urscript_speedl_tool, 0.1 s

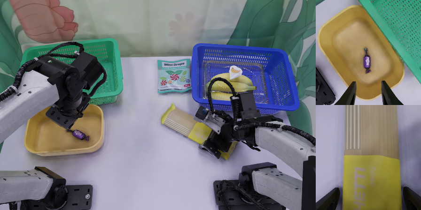R 168 754 318, -45 85 26, 51 1 86, 94. L -256 621 324, -32 93 17, 47 0 88, 39. Camera 768, 0 87 50, 100 0 0

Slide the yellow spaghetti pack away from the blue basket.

speedl(in_tool([0.003, 0.003, 0.001, -0.01, -0.07, -0.01]), a=5) # right
rq_move(76) # right
speedl(in_tool([0.000, 0.000, 0.000, 0.00, 0.00, 0.00]), a=5) # left
rq_move(146) # left
